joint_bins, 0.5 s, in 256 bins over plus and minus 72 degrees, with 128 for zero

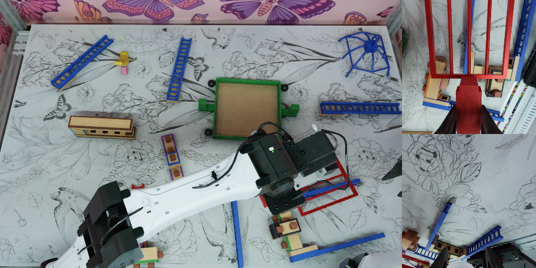R joints -38 96 70 -76 -10 9, 212 -429 102, -6 27 -96, -74 -65 -13, 43. L joints -67 129 124 -69 4 3, 184 -163 143, 3 -27 -96, -94 -33 6, 28. Camera 3 2 866, 40 0 -92, 0 -100 0

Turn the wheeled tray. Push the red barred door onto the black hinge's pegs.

128 128 128 128 128 128 122 117 133 124 136 126 126 0
